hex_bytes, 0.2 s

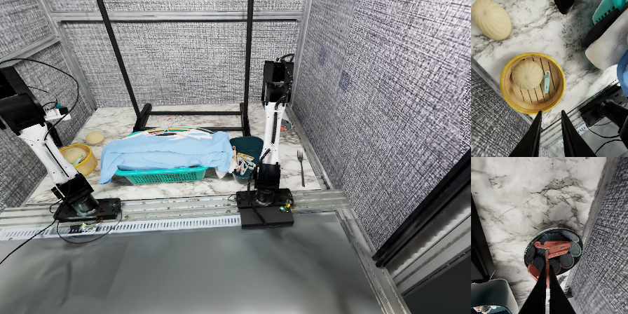R 195 575 933, 18 98 3, 97 -18 16, 3. L -661 512 654, 24 96 14, 86 -14 -49, 26. Camera 669, 0 66 75, 100 0 0

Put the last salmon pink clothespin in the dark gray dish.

800800803800800800FFF800800800800800800B6C
